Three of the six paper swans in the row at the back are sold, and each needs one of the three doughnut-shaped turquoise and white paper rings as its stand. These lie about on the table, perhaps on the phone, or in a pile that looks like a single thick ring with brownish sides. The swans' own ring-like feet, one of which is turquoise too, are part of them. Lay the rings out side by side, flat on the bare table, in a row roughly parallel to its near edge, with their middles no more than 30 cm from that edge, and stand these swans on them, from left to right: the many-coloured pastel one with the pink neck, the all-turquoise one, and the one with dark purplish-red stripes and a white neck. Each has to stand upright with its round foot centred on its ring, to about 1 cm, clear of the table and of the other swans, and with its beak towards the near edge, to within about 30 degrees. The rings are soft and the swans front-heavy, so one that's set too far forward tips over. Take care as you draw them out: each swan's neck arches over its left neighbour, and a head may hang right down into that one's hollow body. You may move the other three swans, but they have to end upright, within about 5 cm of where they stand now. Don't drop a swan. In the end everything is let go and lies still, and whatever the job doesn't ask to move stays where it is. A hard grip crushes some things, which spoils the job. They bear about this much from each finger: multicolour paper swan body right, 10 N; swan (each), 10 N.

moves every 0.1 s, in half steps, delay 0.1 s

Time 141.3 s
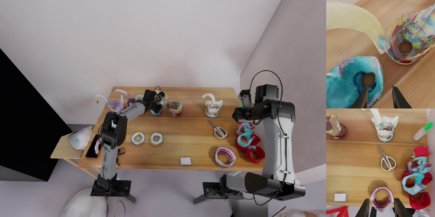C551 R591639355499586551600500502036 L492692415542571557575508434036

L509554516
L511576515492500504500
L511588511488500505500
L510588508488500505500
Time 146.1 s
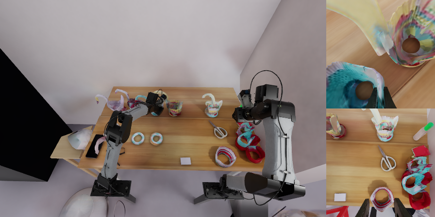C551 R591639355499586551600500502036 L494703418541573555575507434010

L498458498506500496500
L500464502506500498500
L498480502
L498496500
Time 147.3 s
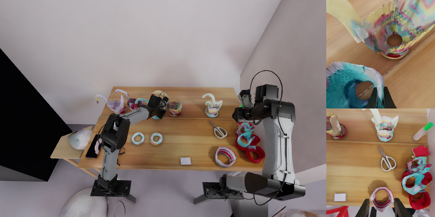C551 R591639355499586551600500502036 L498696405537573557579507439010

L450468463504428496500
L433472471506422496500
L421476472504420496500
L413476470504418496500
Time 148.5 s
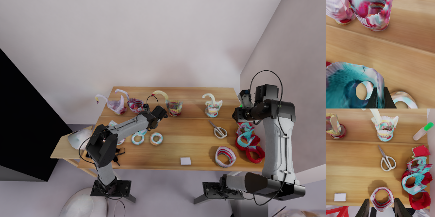C551 R591639355499586551600500502036 L468687377468576557592511536010

L452526494516430499500
L454542494512436503500
L464544496512448503500
L472544503512456503500
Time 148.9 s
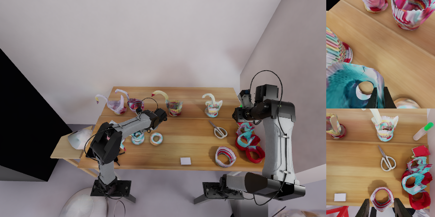C551 R591639355499586551600500502036 L461691372452575545576510564010

L481530511512470503500
L483520513508482506500
L487512513506490508500
L487512513504494510500
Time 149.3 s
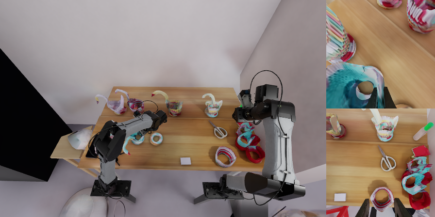C551 R591639355499586551600500502036 L459694371448575541567506574010

L487512513502496510500
L487512513502496510500
L491508512502496508500
L496502510
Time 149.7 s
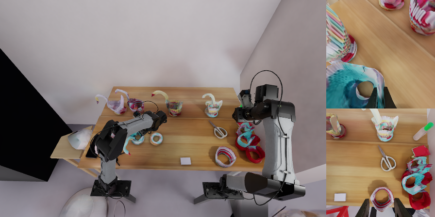C551 R591639355499586551600500502036 L458696371445573540565507575010

L502496508
L502496504
hold
hold
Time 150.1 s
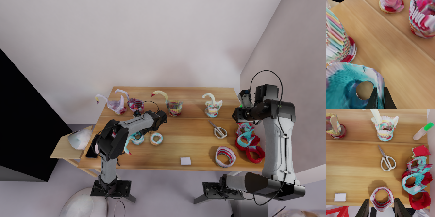C551 R591639355499586551600500502036 L458695373444572541564507576010

hold
L500504500
L500508500498500502500
L498514500
L496516498498500502500
L496516498
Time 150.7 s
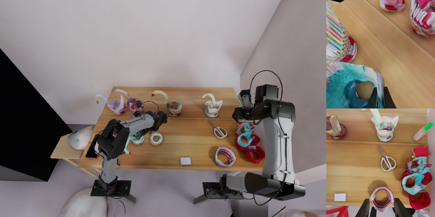C551 R591639355499586551600500502036 L458697372443572540564508576010

L496518496
L498520498
L496522496
L496518496
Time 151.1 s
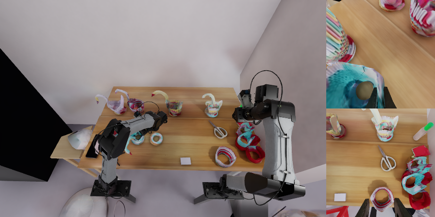C551 R591639355499586551600500502036 L458698373443572540564508576010

L494514494
L494512494
L494512494
L494512494
L494512494
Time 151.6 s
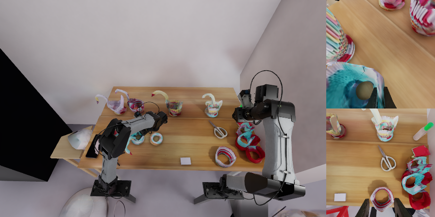C551 R591639355499586551600500502036 L458698373443572540564508576010

L492510492
L492510492
L496506494
L498504496
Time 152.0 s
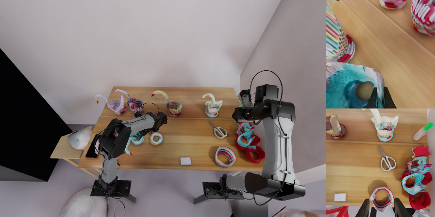C551 R591639355499586551600500502036 L458699373443571540564509576010

hold
hold
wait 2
L500500500500500498525
L500500500500500498525
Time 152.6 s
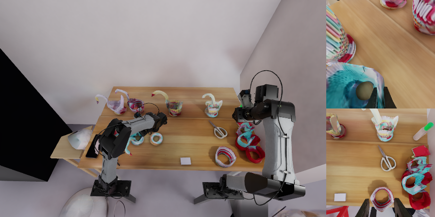C551 R591639355499586551600500502036 L457700372442571540564509576016

L502500500502500498513
hold
hold
L502496500
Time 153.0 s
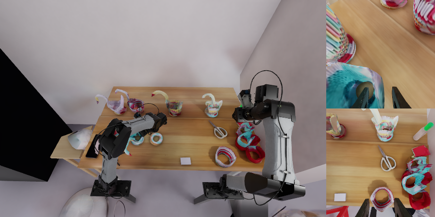C551 R591639355499586551600500502036 L457700372442571540564509576035

L514476505504502496500
L524454509508502492500
L526438507508504492500
L530424509510506491500
L528412505511512489500
L526406501510516491500
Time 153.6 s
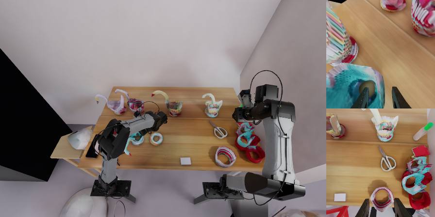C551 R591639355499586551600500502036 L458696372443571540565509576035

L510412496504528494500
L500422496498538496500
L492442504494550500500
L488464507488558503500
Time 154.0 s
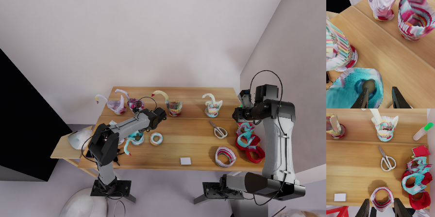C551 R591639355499586551600500502036 L459682372453571552576502565035

L485482523486564507500
L490488532486570507500
L494490542488574507500
L496492546488578509500
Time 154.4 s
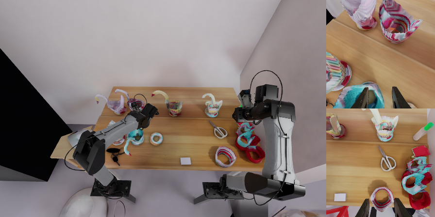C551 R591639355499586551600500502036 L456680378467572562589501545035

L499494552490582509500
L505496556492586508500
L509498559494590506500
L515498561496592506500
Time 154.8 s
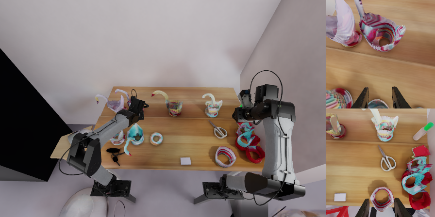C551 R591639355499586551600500502036 L451679389487572568599504514035

L519504563496594506500
L527506571498594504500
L530492584504594500500
L532482588508594498500
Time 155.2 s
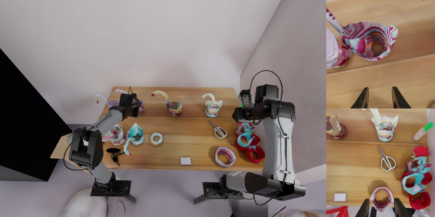C551 R591639355499586551600500502036 L447683399510576564597507477035

L534490578508592498500
L537500568508590498500
L544514546506580496500
L549520530506572496500
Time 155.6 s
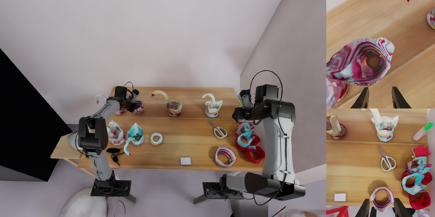C551 R591639355499586551600500502036 L447687410531579553581507442035

L543504516508552494500
L533486514510534492500
L523472513510520491500
L519470515508514490500
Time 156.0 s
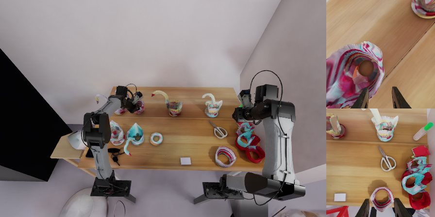C551 R591639355499586551600500502036 L451692411542579545567507426035

L517476513506510492500
L515478513506508492500
L512484509504506494500
L508492504502504494500
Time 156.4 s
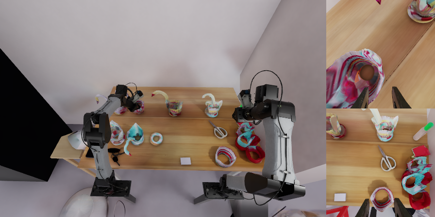C551 R591639355499586551600500502036 L452689413545577545564507424035

L504496502
hold
hold
hold
